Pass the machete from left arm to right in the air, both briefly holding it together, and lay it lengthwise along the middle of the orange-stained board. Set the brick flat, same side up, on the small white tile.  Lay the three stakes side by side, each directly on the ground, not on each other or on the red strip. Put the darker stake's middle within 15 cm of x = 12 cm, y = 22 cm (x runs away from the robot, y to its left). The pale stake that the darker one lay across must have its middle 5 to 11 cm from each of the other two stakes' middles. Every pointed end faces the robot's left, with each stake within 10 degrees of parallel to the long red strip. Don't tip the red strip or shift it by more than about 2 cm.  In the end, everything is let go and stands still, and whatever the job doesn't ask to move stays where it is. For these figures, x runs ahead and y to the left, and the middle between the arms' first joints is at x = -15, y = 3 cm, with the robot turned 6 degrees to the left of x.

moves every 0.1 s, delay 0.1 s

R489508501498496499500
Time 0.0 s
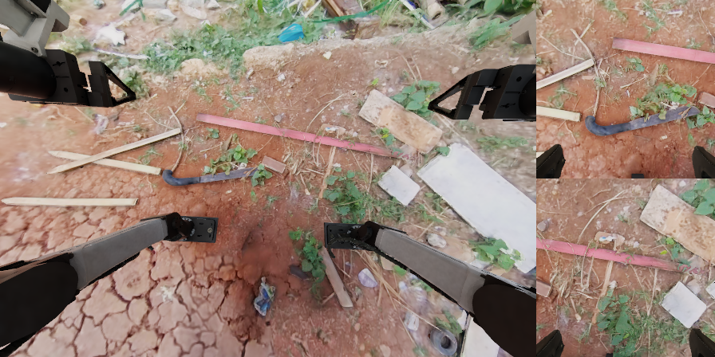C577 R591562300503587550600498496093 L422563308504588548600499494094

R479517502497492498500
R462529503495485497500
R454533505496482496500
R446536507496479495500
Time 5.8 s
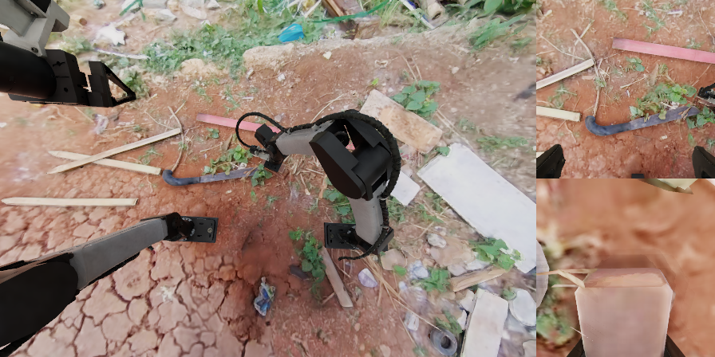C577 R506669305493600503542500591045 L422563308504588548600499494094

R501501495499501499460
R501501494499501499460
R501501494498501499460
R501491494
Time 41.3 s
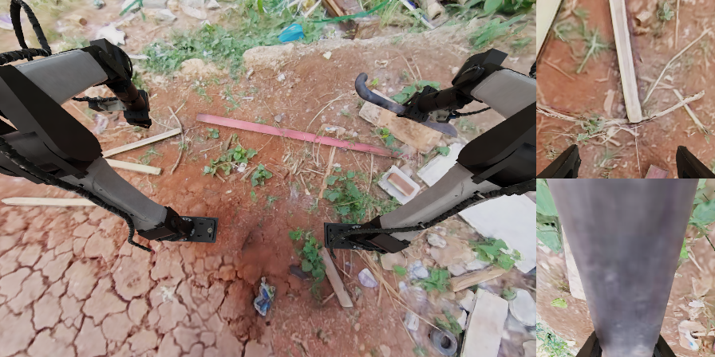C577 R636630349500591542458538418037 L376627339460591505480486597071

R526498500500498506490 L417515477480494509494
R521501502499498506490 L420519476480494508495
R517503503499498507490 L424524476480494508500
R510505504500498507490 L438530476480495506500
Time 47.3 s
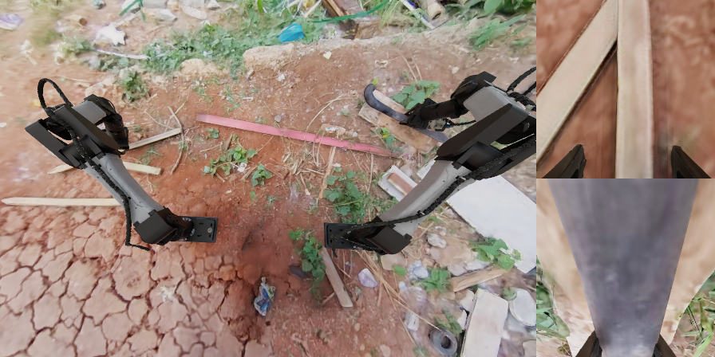C577 R651649352494592540455533417037 L324667327448581474467509594064

R501517506 L496520497
R501518506 L496519497
R501518506 L496518497
R501518506 L497520497
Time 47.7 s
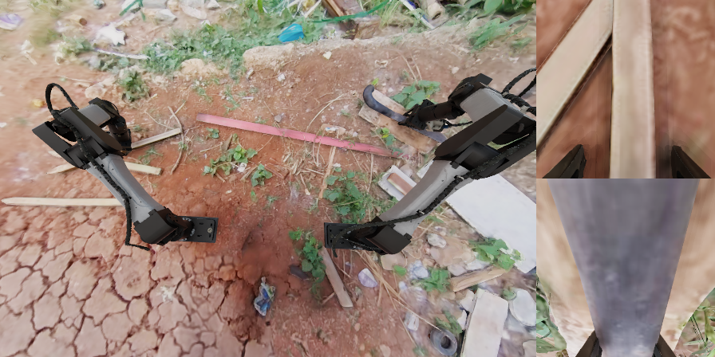C577 R652651353494591540455533417037 L323670327447581474467509594063

R500517506 L499524495
R500516505 L501527493498499498500
R499515505 L503531492497500497500
R499513505 L505519490497500495500
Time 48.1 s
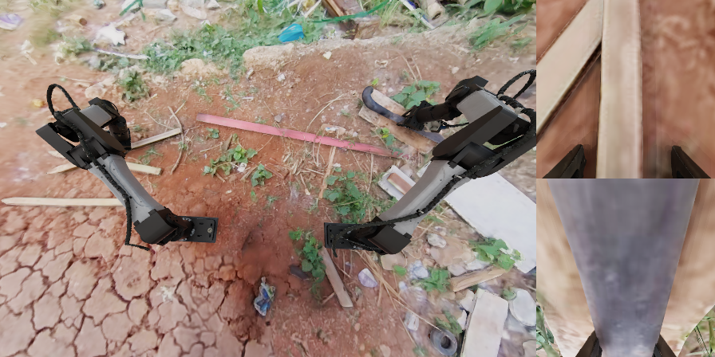C577 R652653353494591540455533417037 L321671328445579475467506594063

R499512505 L507506489497500494500
R499511504500500501540 L509506489496500494460
R499511504500500501540 L508507490497500494460
R498512502500500501540 L508507490497500494460
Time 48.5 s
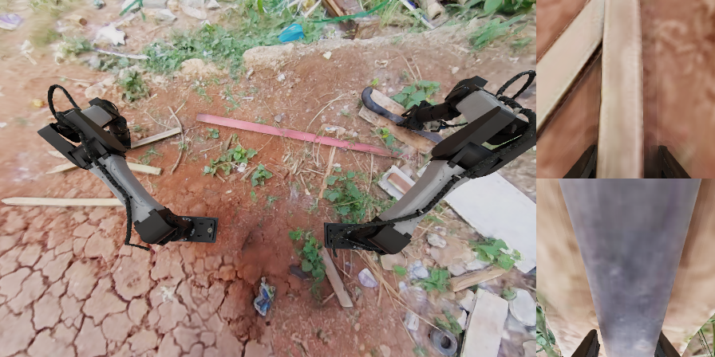C577 R653650356494590544455537418074 L321671328444579474466507594034

R496523494496501501512 L507506493498500494467
R493529488493501502507 L507506493498500494467
R494530487492502502500 L507506493498500494467
R493530486491502502500 L507506493498500494490
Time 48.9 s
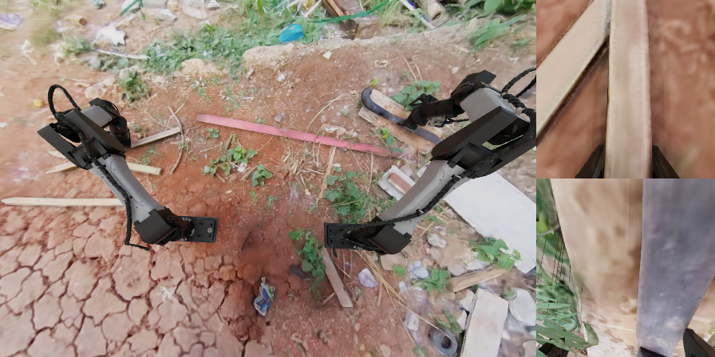C577 R654648358495588547456540420085 L321671328444579474466507594034

R493530486491502502500 L507506493498500494490
R493530486491502502500 L507506493498500494490
R493518482491502502500 L507498494499500495490
R492506479491502502500 L506491494500500495490
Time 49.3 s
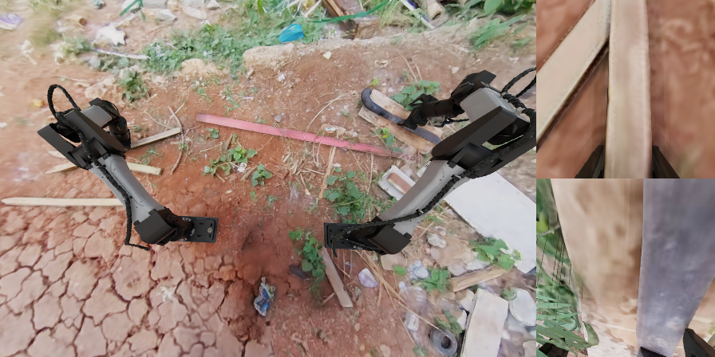C577 R654649358494588547456540420085 L321671327444579473467509594034

R491488475492502502500 L507482495500500496490
R492466474494501501500 L507474495500499496490
R491450471496501500500 L507466499
R488447469497501499500 L507460502
